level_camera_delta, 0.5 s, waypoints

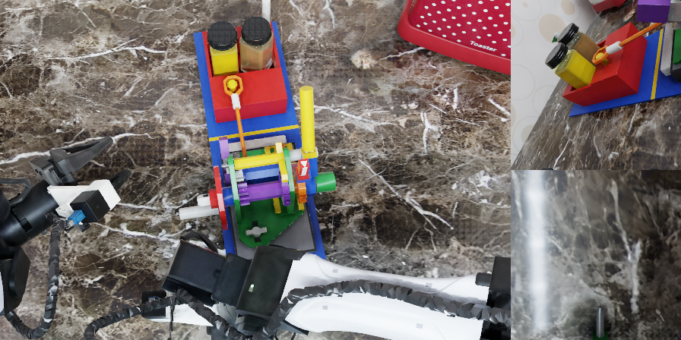R -49 812 102, -26 97 0, -2 -1 100, 21. L -201 741 297, 73 20 65, 37 70 -62, 50. Camera 853, -1 93 36, 100 1 0

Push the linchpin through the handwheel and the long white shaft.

R491524503502501502499 L500500500500500500501
